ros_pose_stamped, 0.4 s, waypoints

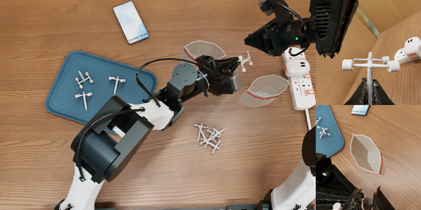R 429 -209 226, 30 61 -73, 64 -70 -31, 8. L 396 -176 167, 48 -87 -4, -67 -34 -66, 4. Camera 30 40 900, 32 -1 -95, -3 -100 0
right_pose: {position: {x: 0.4286, y: -0.2088, z: 0.2259}, orientation: {x: -0.885, y: -0.289, z: -0.257, w: 0.259}}
right_gripper: {position: 0.0080}
left_pose: {position: {x: 0.3965, y: -0.1761, z: 0.1675}, orientation: {x: 0.449, y: -0.562, z: 0.684, w: 0.117}}
left_gripper: {position: 0.0038}

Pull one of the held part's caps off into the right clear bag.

right_pose: {position: {x: 0.3991, y: -0.2459, z: 0.2039}, orientation: {x: -0.874, y: -0.320, z: -0.299, w: 0.212}}
right_gripper: {position: 0.0000}
left_pose: {position: {x: 0.3965, y: -0.1761, z: 0.1675}, orientation: {x: 0.451, y: -0.562, z: 0.684, w: 0.116}}
left_gripper: {position: 0.0000}
